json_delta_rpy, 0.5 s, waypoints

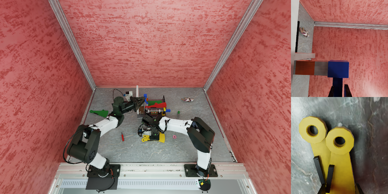R 216 -14 26, 5 5 -100, 100 -8 5, 39. L 380 58 263, 53 -85 -2, 1 -2 100, 12. Camera -126 56 892, 64 -1 -77, 0 -100 1

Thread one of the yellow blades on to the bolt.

{"right": {"position": {"x": 6.6, "y": -24.8, "z": 53.8}, "rotation": {"roll": -0.4, "pitch": -0.5, "yaw": 8.2}, "grip": 0.00}, "left": {"position": {"x": -1.5, "y": -1.0, "z": 3.9}, "rotation": {"roll": -0.3, "pitch": -0.2, "yaw": -0.1}, "grip": 0.26}}
